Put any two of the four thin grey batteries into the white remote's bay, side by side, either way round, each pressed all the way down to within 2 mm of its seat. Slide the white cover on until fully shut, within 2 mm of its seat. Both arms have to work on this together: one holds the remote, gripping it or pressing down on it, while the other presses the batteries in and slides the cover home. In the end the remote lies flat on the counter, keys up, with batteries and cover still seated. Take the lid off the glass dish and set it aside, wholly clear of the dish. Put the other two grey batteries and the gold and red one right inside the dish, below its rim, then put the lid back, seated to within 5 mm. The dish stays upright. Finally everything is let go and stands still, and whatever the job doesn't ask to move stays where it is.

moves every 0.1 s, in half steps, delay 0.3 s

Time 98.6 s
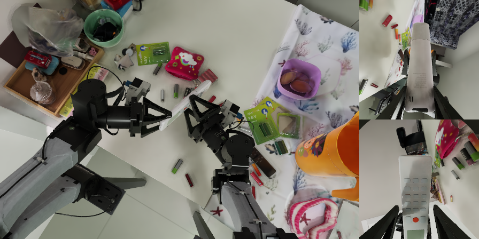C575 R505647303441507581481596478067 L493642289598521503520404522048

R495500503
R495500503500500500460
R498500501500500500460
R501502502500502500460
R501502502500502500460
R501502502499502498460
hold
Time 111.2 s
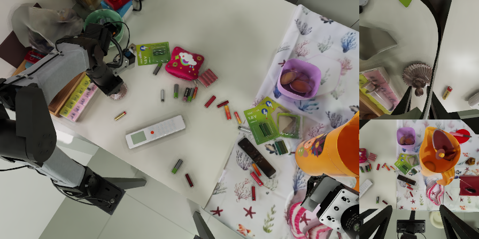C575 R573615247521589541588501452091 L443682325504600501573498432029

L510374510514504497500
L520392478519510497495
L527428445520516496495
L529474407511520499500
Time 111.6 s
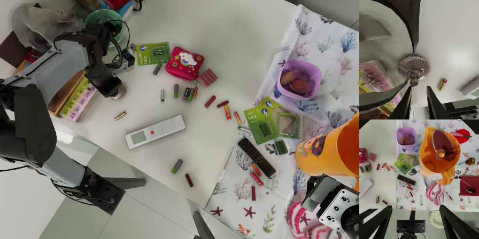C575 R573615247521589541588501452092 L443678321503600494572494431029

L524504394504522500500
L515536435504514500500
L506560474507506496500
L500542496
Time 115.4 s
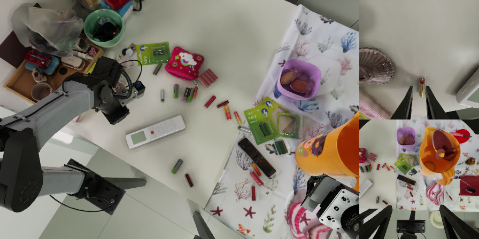C575 R573615247521589541588501452092 L449687304504600503561499421025

hold
hold
hold
L500502500498500501475
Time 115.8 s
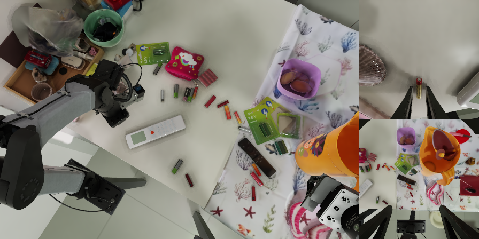C575 R573615247521589541588501452092 L448689302504600501561498421025

L500500500500500500475
L500500500500500500492
L500500500500500500492
L500500500500500500492
hold
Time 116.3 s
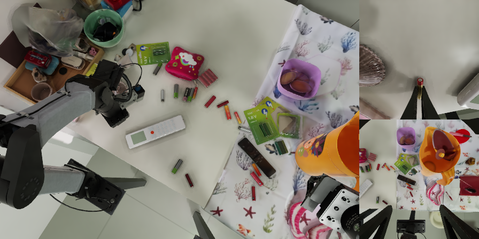C575 R573615246521589541588501452092 L448689302504600501561498421009

hold
L500486504
L502472508
L502434508
L504398516506500499492
L491378530514498497492
L473374538517498498492
L431408544515496499492
L398440551513498500492
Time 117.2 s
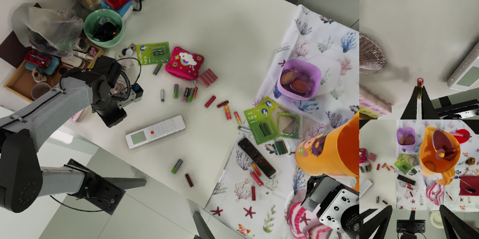C575 R573615246521589541588501452092 L447681300502600494562494422009

L374460550510500501492
L371466547506506503492
L370474545504508503492
L369476543502510504492
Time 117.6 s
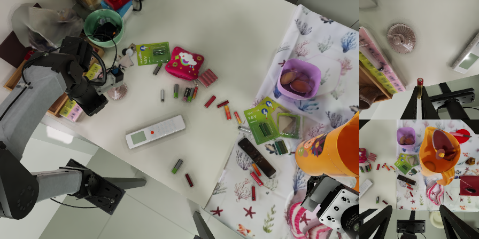C575 R573615246521589541588501452092 L432668306503600499570497429009

L367474544503508505492
L365474545503508505492
L365476545503506505492
L364478542501506506492
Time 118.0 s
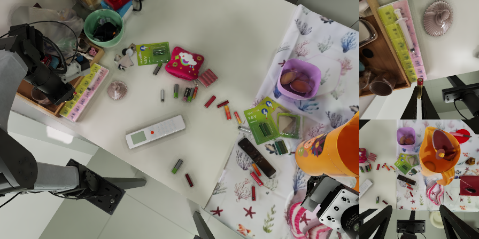C575 R573615246521589541588501452092 L412666312504600499573496432009

L402520533501508506492
L439560522503510505492
L477552508499510503492
L496530493494508501492
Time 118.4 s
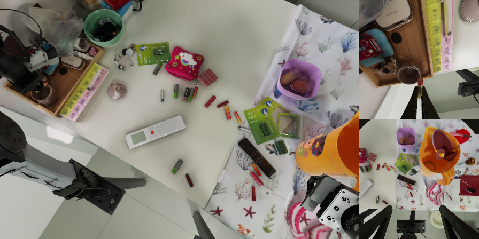C575 R573615246521589541588501452092 L390665319504600499575496434009

L499506494496506502492
L496498497
L496498497
L496498497
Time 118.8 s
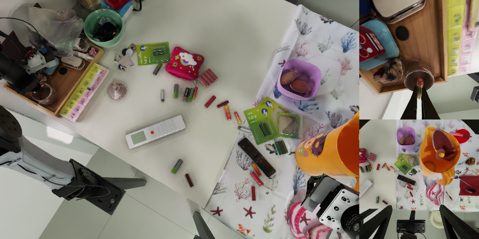C575 R573615246521589541588501452092 L385672321503600499573497432009

hold
hold
hold
hold
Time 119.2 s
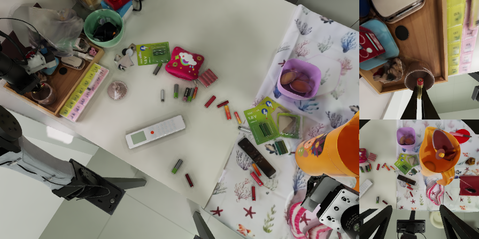C575 R573615246521589541588501452092 L385673321503600499573497431009

hold
hold
L502516499
L501534497
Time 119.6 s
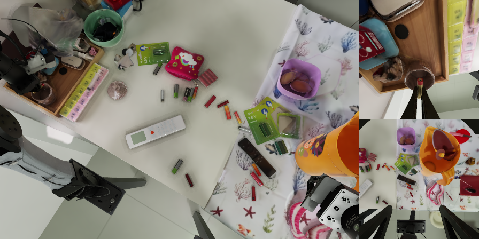C575 R573615246521589541588501452092 L385673320502600498572497431009

L501540497
L503538496
L501536497
L502538495
L502528495496500497514
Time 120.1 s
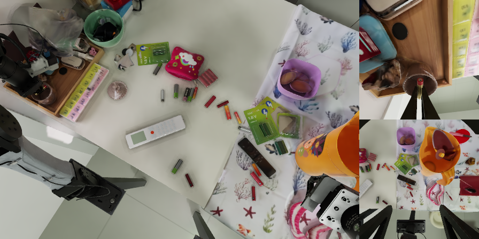C575 R573615246521589541588501452092 L385677321501600500572499431009

L503518496496500497508
L501510497499500498505
L499510498
L499510498
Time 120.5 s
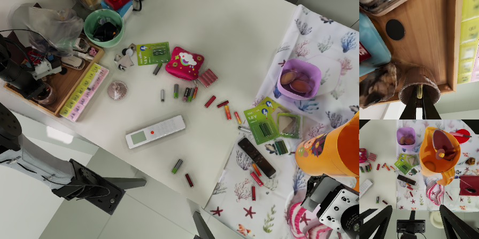C575 R573615246521589541588501452092 L385681320502600499572498431019

L499508498
L501506497
L502506499
hold
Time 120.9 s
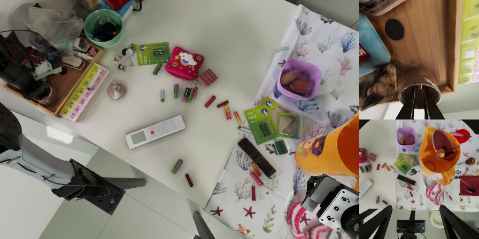C575 R573615246521589541588501452092 L385681320502600499572498430017

hold
hold
L499482503
L497466506
